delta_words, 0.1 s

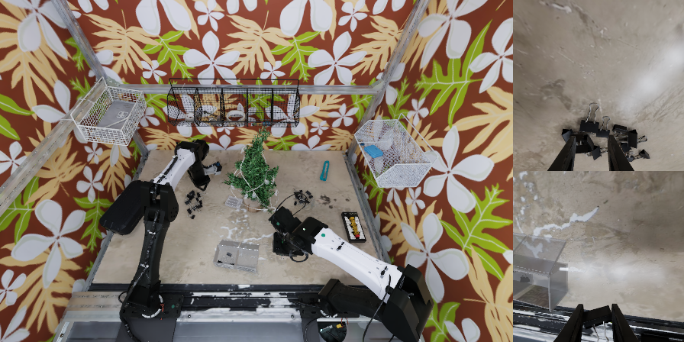R 92 783 281, -18 97 17, 98 19 -4, 26. L -254 833 589, -1 100 -1, 56 0 -83, 26. Camera 891, 0 77 64, 100 0 0

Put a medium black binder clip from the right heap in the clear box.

R left 29 up 3 near 11 tipaway 4 cw 11 tipleft 2 close 14 L right 1 down 3 tipaway 0 open 1
